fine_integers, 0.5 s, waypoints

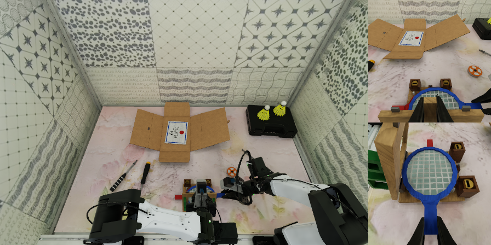R 183 -115 51, -2 79 -62, 100 1 -3, 16. L 164 -5 142, 92 0 -39, 0 -100 2, 16. Camera -109 49 882, 64 1 -77, 0 -100 0
18340,-11525,5081,-16795,-16661,-7865,1591,16443,-483,14234,26077,221,17290,1601

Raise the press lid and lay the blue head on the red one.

18939,-11323,5281,-16554,-16800,-8384,0,16442,-283,14234,26113,127,17423,1304
